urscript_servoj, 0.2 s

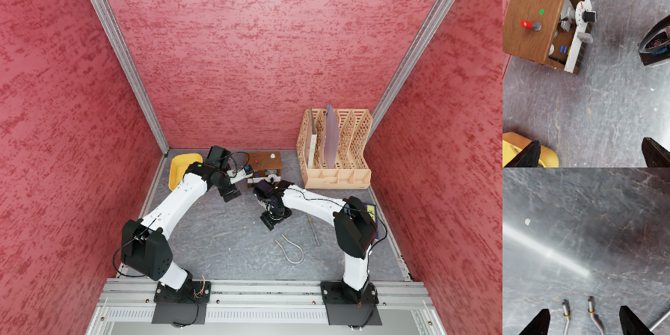R joints 47 112 85 -63 3 11, 253 -45 70, 4 -4 -100, 59 -80 5, 63. L joints -22 89 81 -50 9 45, 352 131 205, 41 -33 -85, -88 -38 -28, 92. Camera -119 63 891, 63 -1 -77, 0 -100 1
servoj([0.8272, 1.9538, 1.4760, -1.0960, 0.0515, 0.1847]) # right
rq_move(82) # right
servoj([-0.3918, 1.5543, 1.4058, -0.8789, 0.1484, 0.7904]) # left
rq_move(2) # left

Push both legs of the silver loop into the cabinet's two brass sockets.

servoj([0.8359, 2.0219, 1.5247, -1.3126, -0.0259, 0.1008]) # right
servoj([-0.3901, 1.5258, 1.4290, -0.7892, 0.1631, 0.7831]) # left
rq_move(1) # left
